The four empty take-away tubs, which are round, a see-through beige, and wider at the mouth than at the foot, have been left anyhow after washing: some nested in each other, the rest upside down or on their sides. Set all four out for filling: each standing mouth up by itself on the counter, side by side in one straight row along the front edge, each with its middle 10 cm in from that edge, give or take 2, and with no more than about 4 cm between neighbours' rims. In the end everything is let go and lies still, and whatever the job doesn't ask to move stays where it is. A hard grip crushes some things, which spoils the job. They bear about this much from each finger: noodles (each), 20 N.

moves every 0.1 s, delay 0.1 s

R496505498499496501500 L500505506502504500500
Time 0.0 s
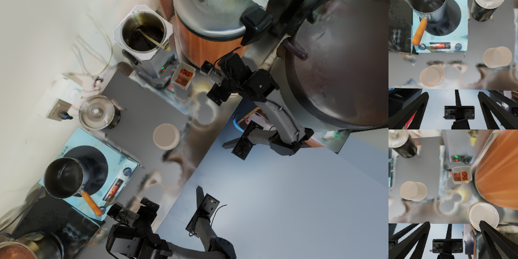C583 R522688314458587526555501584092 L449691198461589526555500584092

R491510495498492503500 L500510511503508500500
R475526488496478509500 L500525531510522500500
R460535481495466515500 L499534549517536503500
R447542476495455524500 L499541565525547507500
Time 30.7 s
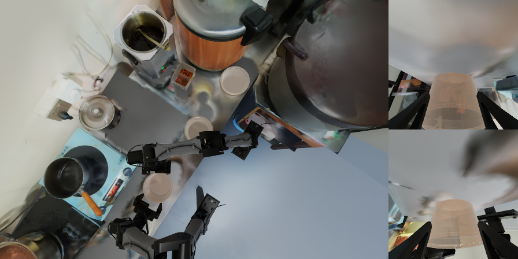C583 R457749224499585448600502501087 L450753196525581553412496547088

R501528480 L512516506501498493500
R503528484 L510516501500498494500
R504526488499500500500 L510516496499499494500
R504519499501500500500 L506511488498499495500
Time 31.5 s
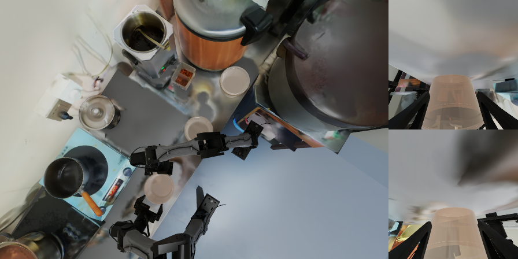C583 R460755222502585447600499502087 L449752192523581554410496544088

R506441535505502501500 L505446474494505497500
R511441539506504501500 L509444480493514504500
R521451542507506500500 L511446486491522511500
R534472547510511498492 L511454494489534521500
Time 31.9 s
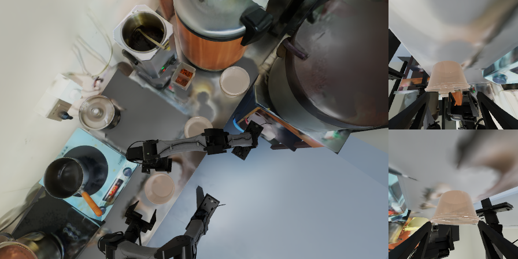C583 R460738227497584446600503500087 L445737188520583553413490548088

R542489552512515498492 L508461499487542528500
R549500562515521499489 L506463504486548533500
R543501567516526504492 L502463503485549536500
R542499573518529506488 L499460502483549539500
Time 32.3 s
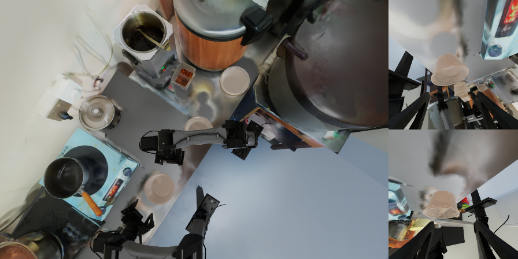C583 R480730241494588453599499485073 L446721192509591541449469580088

R541498575519531507492 L498458501482549541500
R543499577520532506489 L498454501481549542505
R547502577520533503492 L497451501480548544505
R550503578520533501488 L497449500479545543500
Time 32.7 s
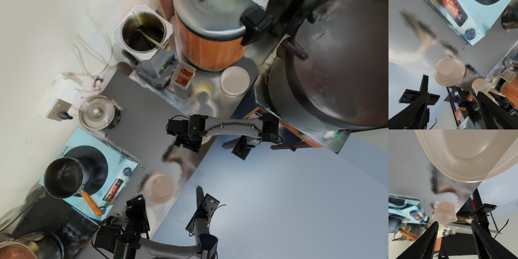C583 R497726259477592467591508459058 L448706198488594533507468594092

R553504577520533499492 L498449500479542543500
R557504577520533496489 L494460496482532535500
R563505575519533493492 L492471493484522527500
R569506574518532490490 L487483491488511518500
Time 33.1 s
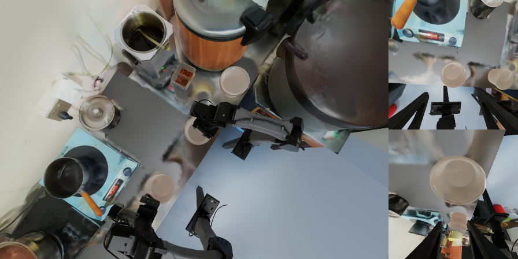C583 R512722279465593490572520433044 L453693200470590532550486586092

R573507571517532488494 L485490492491505513500
R575506569516530486495 L486493493493501510500
R576506566514528485500 L486493493494500510500
R576506564513527483500 L486493493495499509500
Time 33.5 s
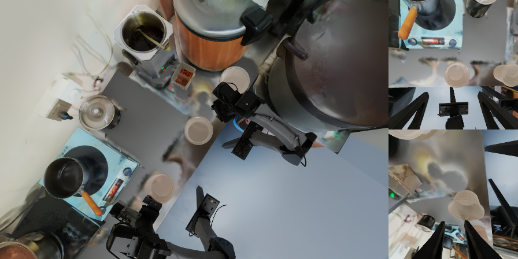C583 R529720298467594510548526416037 L452693200469590530555491583092

R576505562512526483500 L486493494495499509500
R567510555511522483500 L487493495496499508500
R558514551510518484500 L488492497497499508500
R540519539507511487500 L491493498499499506500
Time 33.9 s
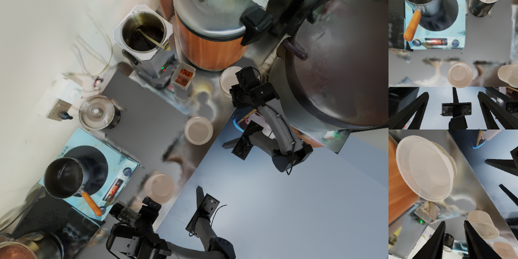C583 R550720315482595526522529407036 L451692198465590526555497584092

R527522531506507489500 L494496500500499504500
R519519521505504490500 L497498500
R516513517504503491500
R516510515504503491500
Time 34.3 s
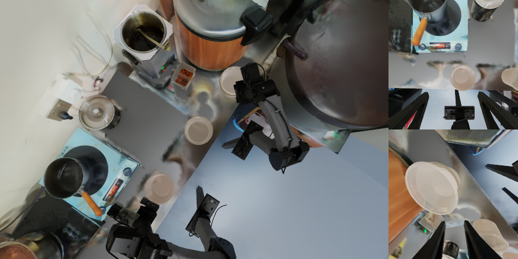C583 R553724319485595528520531407036 L449691198461588526555500584092

R516510514504503491500
R516509513503504491500
R516510513503504491500
R514508511503503492500
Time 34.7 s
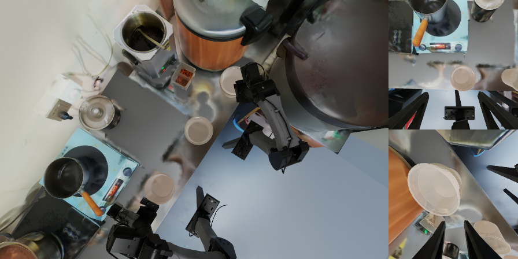C583 R554725321488595529520531407036 L449691198461588526555500584092

R511505508502502494500
R508502505502502496500 L501501500
R505501502
R502500500
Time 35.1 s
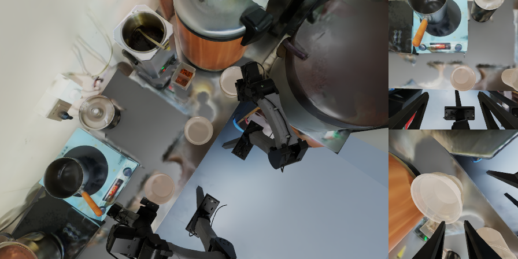C583 R557726323493595532520532407036 L449691198461588526555500584092

hold
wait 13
R500502498
R500505497
R501514497
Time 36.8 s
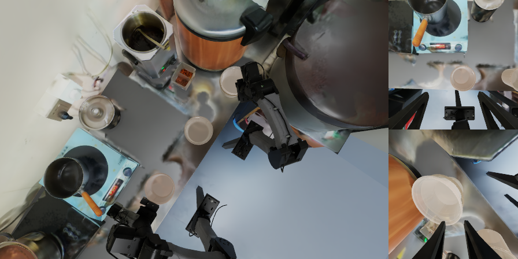C583 R557726323494595532520532407036 L449691198461588526555500584092

R502523496
R500527501
R498527507503500502500
R497521511505499502500
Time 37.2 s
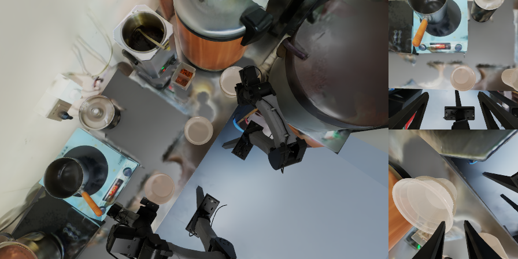C583 R558734320495596527520528406036 L449691198461588526555500584092

R497516512505499502500
R497508512504499502500
R497504510503499502500
R498503507502499502472
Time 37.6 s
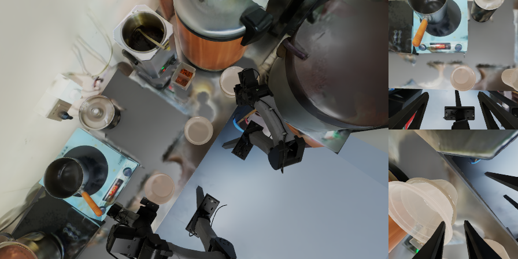C583 R558738322495595530519531407036 L449691198461588526555500584092

R498503505502499501472
R499503503501499501487
R499504503
R499503502
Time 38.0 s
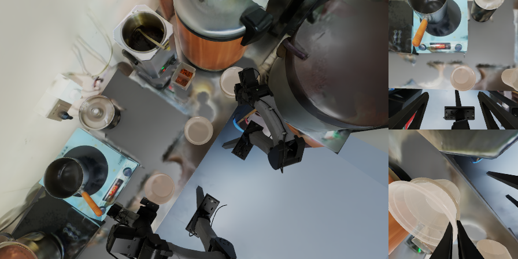C583 R557738323493595531519532407009 L449691198461588526555500584092

R500503501
R500499500
R500495499
R501481499
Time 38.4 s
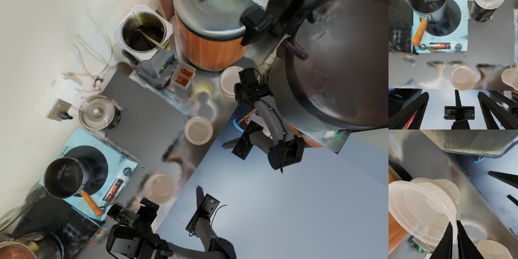C583 R557738323493594532519533408009 L449691198461588526555500584092

R501468499
R500455500
R501451497
R502464492
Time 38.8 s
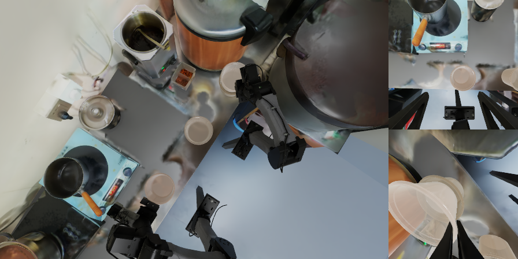C583 R556730325492593535519536409009 L449691198461588526555500584092

R503476489496500498500
R503488489495500498500
R503492491496500498500
R502492494
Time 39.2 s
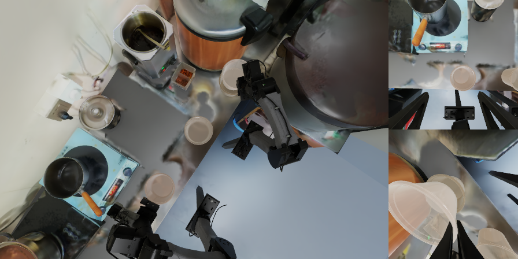C583 R557724325492594533519534408009 L449691198461588526555500584092

R501491495
R501490496
R501490497
R501492498
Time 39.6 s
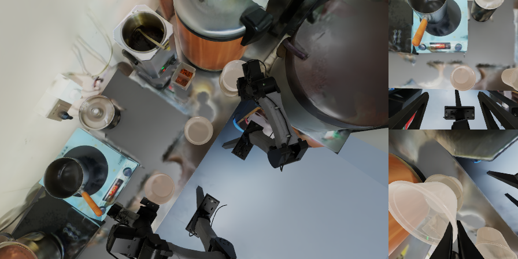C583 R557723324493594532520533408009 L449691198461588526555500584092

R501496498
R502499498
hold
hold
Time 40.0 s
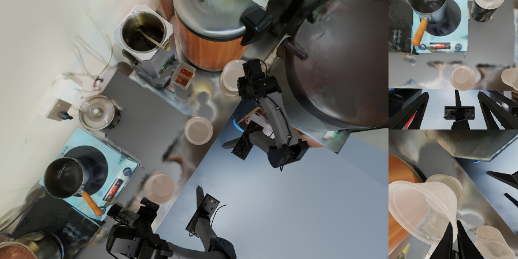C583 R557722323493595531520532407009 L449691198461588526554500584092

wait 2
R497498496501497500500
R492497491501494500500
R479494473501484500500
R468491457501476500500
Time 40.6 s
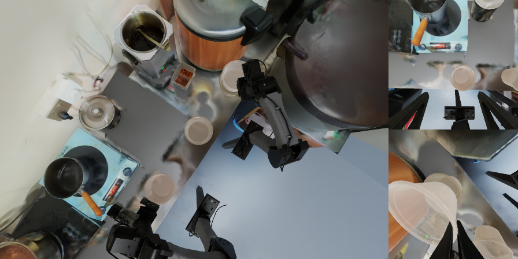C583 R555721321492595531525532409009 L449691198461588526554500584092

R462490445500470500500
R464492440498469499500
R467495442497471498500
R469494445498473498500
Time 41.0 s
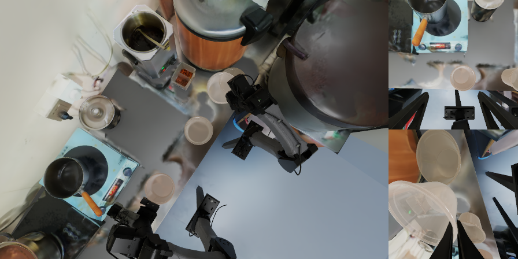C583 R540718303480594526558533425009 L449691198461588526554500584092

R469491448499475499500
R468489450500475500500
R466489448500475500500
R463491446499473498500
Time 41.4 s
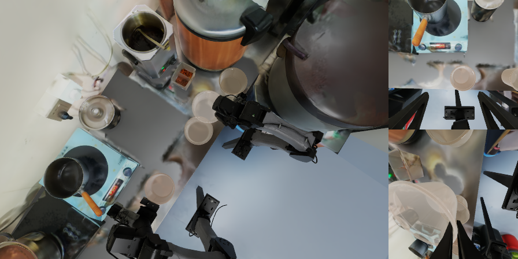C583 R529714287473594519578533447009 L449691198461588526554500584092

R459492443499471498500
R457491441500469498500
R455490439500467499500
R453489437500466500500
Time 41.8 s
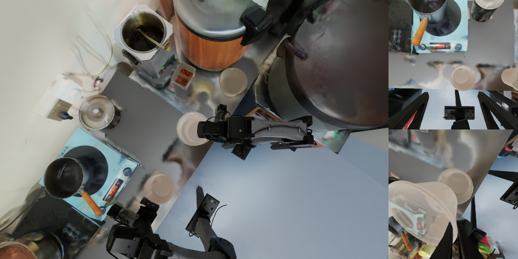C583 R515711268470595508593531479009 L449691198461588526554500584092

R457497443500467500500
R461505446499468500500
R473526462499477500500
R480541473498484501500
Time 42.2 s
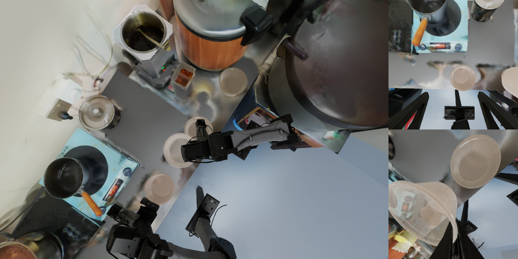C583 R503711251472596500596528510009 L449691198461588526554500584092

R488557484497490502500
R491566488497494502500
R490564489496495504500
R486557489495496507500
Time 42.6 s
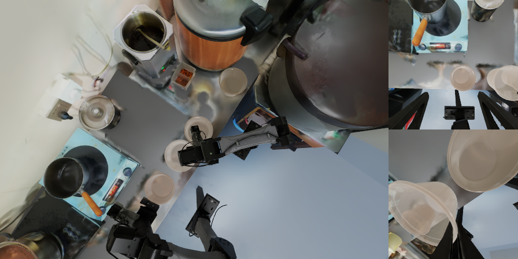C583 R503732249478598500596521518009 L449691198461588526554500584092

R485546489495497508500
R485540489495497508500
R486528490495498506500
R489520491496498505500
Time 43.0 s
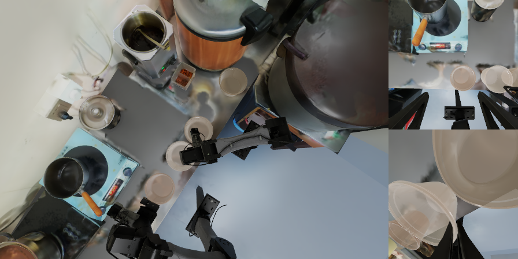C583 R501744248474597498595526519009 L449691198461588526554500584092

R492512492496498503500
R496509493497498502500
R499509494497498501500
R501510494497498500500
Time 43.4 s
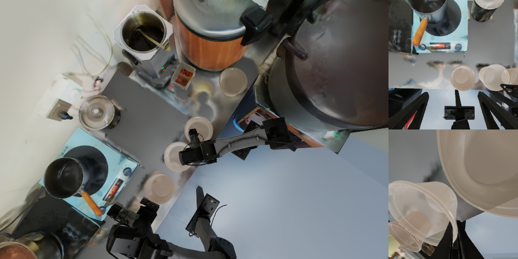C583 R499745247471596497594529518009 L449691198461588526554500584092

R502510495498497499500
R501508495498498499500
R500504496
R500503497
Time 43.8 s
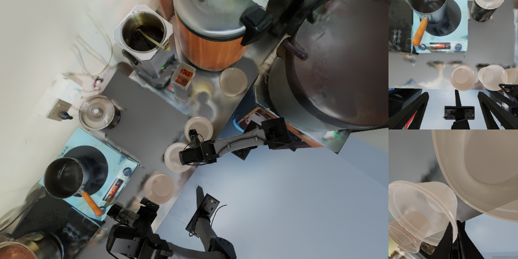C583 R499747246471596495594529519009 L449691198461588526554500584092

R501502498
R502501499
R502501499
R502501499
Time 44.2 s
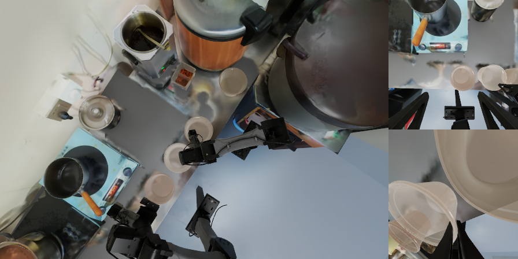C583 R499747246471595495594530519009 L449691198461588526554500584092

R502501500
R502501500
R502501500
R502501500
R502501500
R502501500
R502501501
R502501501
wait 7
R500499500500500500512
R500497500500500500512
R501485501500500501512
R502474502500500501505
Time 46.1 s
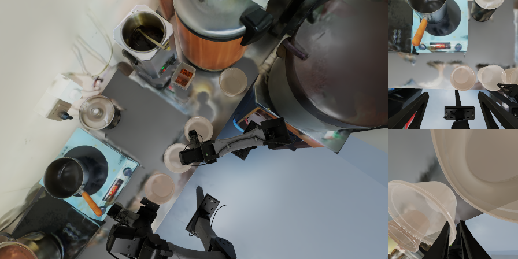C583 R500748246472596494594529519023 L449691198461588526554500584092

R503456502
R501437502500501503500
R506432511500506505500
R517438521500511503500
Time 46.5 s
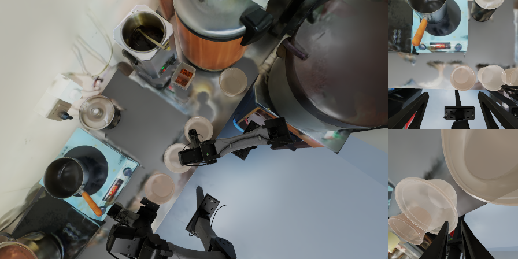C583 R499736246471596494594530519025 L449691198461588526554500584092

R535460542501523500500
R544475558501533499500
R550486569502541500506
R555494573503543499506
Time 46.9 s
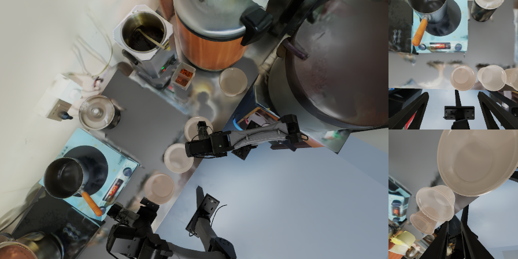C583 R510727258470595499595530496027 L449691198461588526554500584092

R553497571503543499505
R551497570503542499500
R549497564503539499500
R547497559503536499500
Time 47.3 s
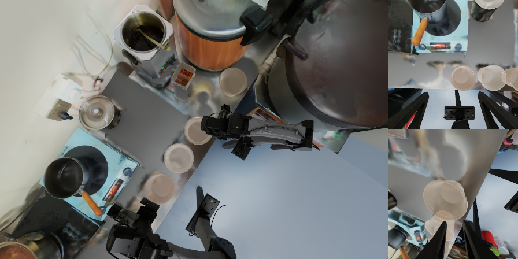C583 R525728281473596512584529454032 L449691198461588526554500584092

R545497553503533499500
R543498549503529498500
R542498547502527499500
R541497547502527499500
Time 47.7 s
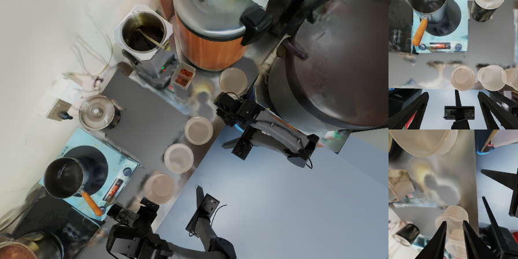C583 R538729298482596521560528425032 L449691198461588526554500584092

R541498549502528500500
R540499552502528500500
R533504552503525501500
R526506552505522501500
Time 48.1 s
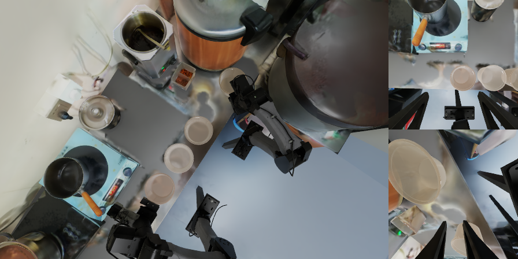C583 R553733312493598520532522408032 L449691198461588526554500584092

R513505541507513502500
R506504530508508502500
R502499520508503502500
R501496514507502501500
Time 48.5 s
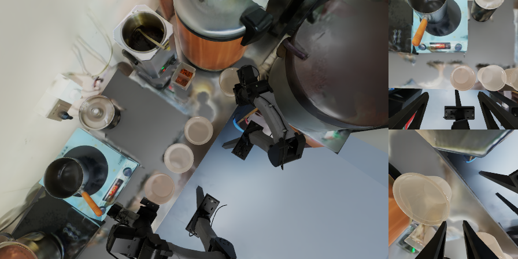C583 R556737319494597522522523405032 L449691198461588526554500584092

R502494512506502501500
R502494510505502500500
R502494508504502500500
R503494508504502500500
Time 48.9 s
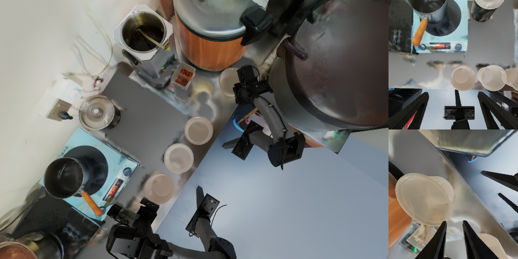C583 R556737320494597524522525406032 L449691198461588526554500584092

R503494507504502500500
R502495506504502500500
R501495505503501500500
R501495503
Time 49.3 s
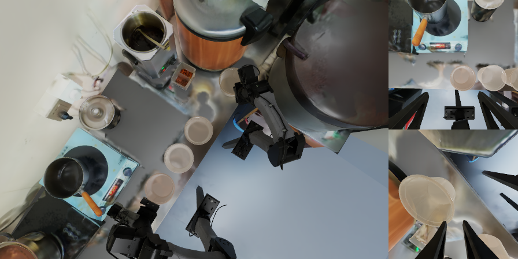C583 R556736322494596526521526406032 L449691198461588526554500584092

R502496502
R501496502
R501496502
R501496502
R500496502
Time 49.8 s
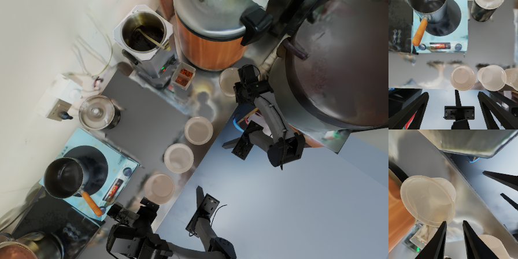C583 R557736322494596526520527406032 L449691198461588526554500584092

R500497501
R500498501
hold
hold
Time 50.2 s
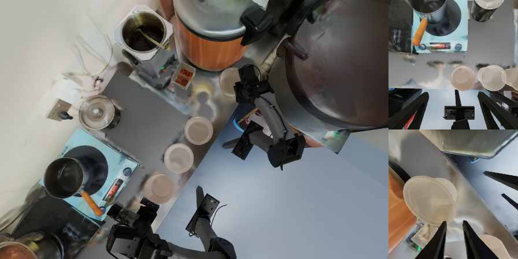C583 R557735322494596527520528406032 L449691198461588526554500584092

hold
R499503501
R499506502
R498514505
R497523507
R498533506
R499541503496500499500
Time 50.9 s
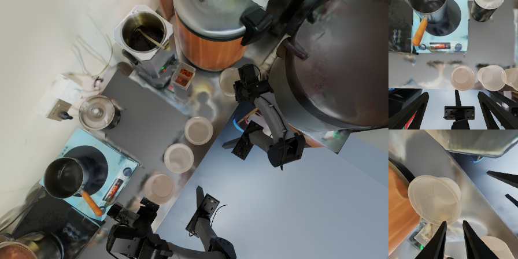C583 R556738325493595530520531407032 L449691198461588526554500584092

R499536502497500499500
R499529502
R499520501
R500516499
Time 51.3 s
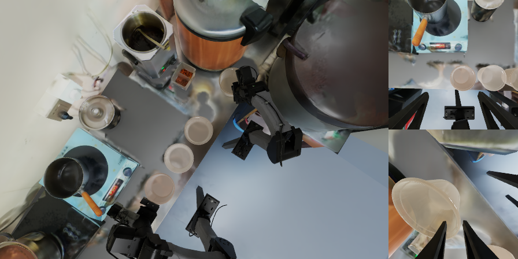C583 R556744326493595529520530407032 L449691198461588526554500584092

R501515496497500499476
R501515494496499499476
R502515493495499498489
R502515492495500498500
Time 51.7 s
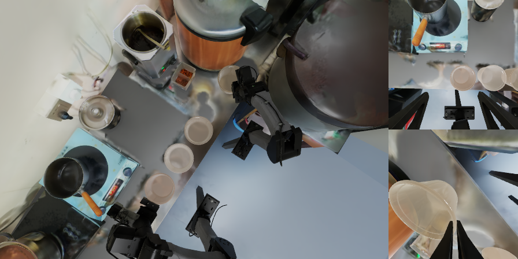C583 R555744327493595531519532407009 L449691198461588526554500584092

R502514492495500499500
R502514492495500499500
R502509491495499499500
R502505491495499499500
R502493491495500499500
R502480491495500499500
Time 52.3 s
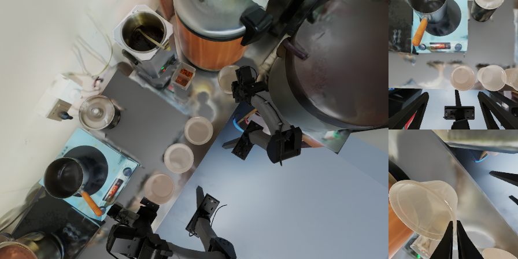C583 R555744327493595532519532407009 L449691198461588526554500584092

R501476492496500499500
R501475494497499499500
R501486492497499499500
R501491492497499499500
